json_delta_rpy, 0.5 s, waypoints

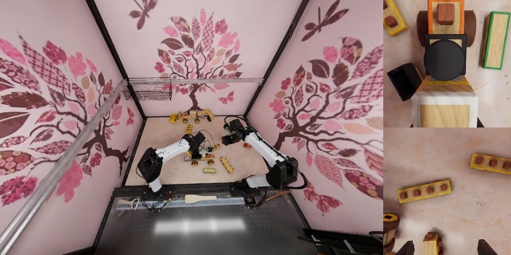R 301 -214 166, 34 13 -93, 29 -96 -3, 62. L 214 6 107, 3 -33 -95, -100 -1 -3, 31. Camera -140 80 871, 64 -3 -77, -4 -100 0

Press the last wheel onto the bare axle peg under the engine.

{"right": {"position": {"x": 11.0, "y": -7.4, "z": 6.0}, "rotation": {"roll": -0.5, "pitch": -3.4, "yaw": -2.7}}, "left": {"position": {"x": -6.5, "y": 9.0, "z": -3.8}, "rotation": {"roll": 2.2, "pitch": 1.4, "yaw": -0.5}, "grip": 0.00}}
